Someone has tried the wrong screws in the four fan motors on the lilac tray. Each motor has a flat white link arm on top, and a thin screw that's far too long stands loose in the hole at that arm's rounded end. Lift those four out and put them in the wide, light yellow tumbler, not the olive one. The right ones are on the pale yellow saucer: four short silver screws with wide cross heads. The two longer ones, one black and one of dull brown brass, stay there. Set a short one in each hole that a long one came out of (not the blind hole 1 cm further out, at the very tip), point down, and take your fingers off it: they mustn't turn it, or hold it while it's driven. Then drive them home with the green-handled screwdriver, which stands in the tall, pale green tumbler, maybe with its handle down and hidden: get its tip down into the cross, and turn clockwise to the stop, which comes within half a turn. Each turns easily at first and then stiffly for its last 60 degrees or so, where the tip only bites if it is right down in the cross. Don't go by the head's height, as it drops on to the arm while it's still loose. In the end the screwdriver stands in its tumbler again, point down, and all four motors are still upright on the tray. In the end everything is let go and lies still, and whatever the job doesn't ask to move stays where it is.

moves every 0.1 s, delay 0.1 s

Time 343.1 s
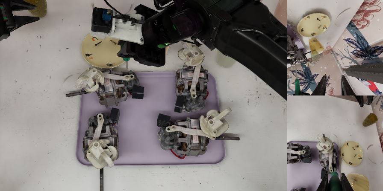C564 R491618338438577518502478598019 L441626367567555551476452584022

R500503501
R500503501
R500503501
R500502501
R499502501
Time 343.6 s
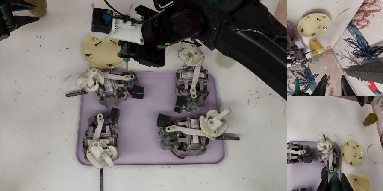C564 R491618338439577518502478598019 L441626367567555551476452584022

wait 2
R500502501
R500502501
hold
R500502501
R500503500
R500504499499500499490
R499505499
R499506498498499498490
R499507497
R499509496498499498490
R498510495498499498490
R498510494497498498490
R498509494498498498490
R497507495
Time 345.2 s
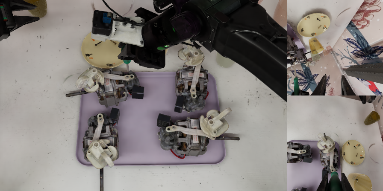C564 R491620337439577518502479598019 L441626367567555551476452584022

R497507495498498498490
R497506495
R497506495
R497506495
R498506495
R498505496
R500503497
hold
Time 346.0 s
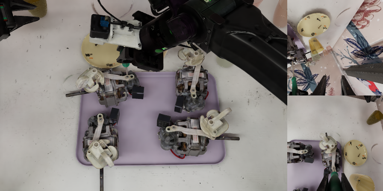C564 R490621336440579516501481598019 L441626367567555551476452584022

hold
R499498500
R499498500
R499498501
R499498501
R499498501
R500498501
R500498501
R499498501
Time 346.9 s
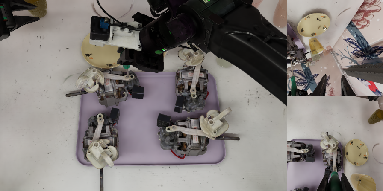C564 R490622336441579515500482598019 L441626367567555551476452584022

R499498501
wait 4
R500502500
R499504501
R499506501499500499490
R499508501
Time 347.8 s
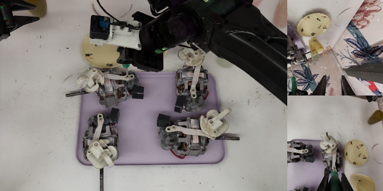C564 R490622336440579515500481598019 L441626367567555551476452584022

R499508501
R499508501499500499490
R499510501
R499512501498500498490
R500500500500500500490
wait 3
R500502500500502500490
R500504500499504500490
R502510498497504498490
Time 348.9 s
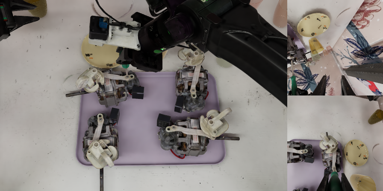C564 R490622336440579515500482598019 L441626367567555551476452584022

R505516496495504496490
R507519491493503495490
R509523486491502494490
R510527481490498492490
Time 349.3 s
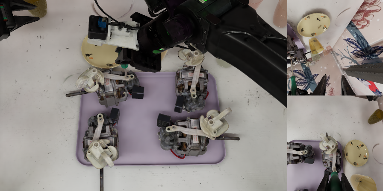C564 R489622336440579515501482598019 L441626367567555551476452584022

R511530475489494491490
R512533471488491490490
R513535467487488489490
R511533474485498490490
R510532481482507492490
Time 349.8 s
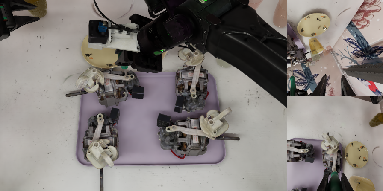C564 R489623335440579513495479598019 L441626367567555551476452584022

R511532485479516493490
R511533487478521493490
R514535485478520492490
R517538481478517490490
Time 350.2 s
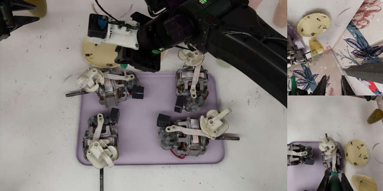C564 R489622337440578516505484599019 L441626367567555551476452584022

R519539474482504487490
R520541468485493485490
R521541464488486484490
R521541462489482483490
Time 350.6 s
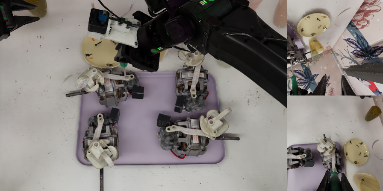C564 R489622337440578517508485598019 L441626367567555551476452584022

R520540465489485484490
R518536470488488486490
R517535477486497487490
R517533482485504488490
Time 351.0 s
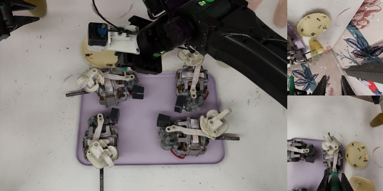C564 R489623335440579513494479598019 L441626367567555551476452584022

R516532486484508489490
R516532489484511490490
R516532490485512490490
R517532492485512490490
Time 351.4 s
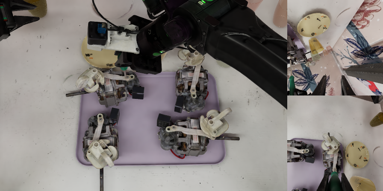C564 R489623335440579514496480598019 L441626367567555551476452584022

R519532494487512490490
R518532493487510489490
R518533491488509489490
R519533490488507489490
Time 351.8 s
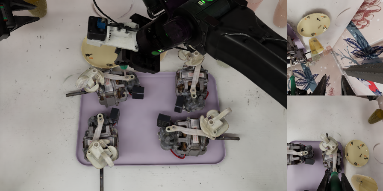C564 R489623336440579515502483598019 L441626367567555551476452584022

R519533490489506489490
R519533489489506489490
R519533489489505489490
R518532489489505489490
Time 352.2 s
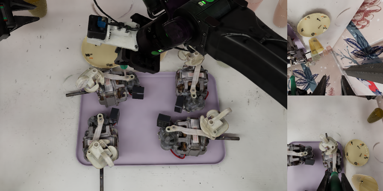C564 R489623336440579516504483598019 L441626367567555551476452584022

R517532489489504489490
R517532489489504489490
R511520493493503493490
R505508497497501497490
R499496501501500501490
R493485505505499505490
R493482506506499505490
R493479506506499505490
R494478505505499504490
R495477504505499504490
R497477502504500503490
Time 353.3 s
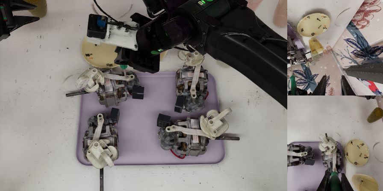C564 R489623337440579516504484599019 L441626367567555551476452584022

R499478501503500502490
R501478504504500501490
R503483507505500500490
R503488507505500500490
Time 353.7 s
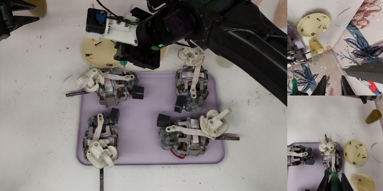C564 R489619337440579517505483598019 L441626367567555551476452584022

R503493507505500501490
R503493508505500501490
R502496506505500501490
R502498503504500501490
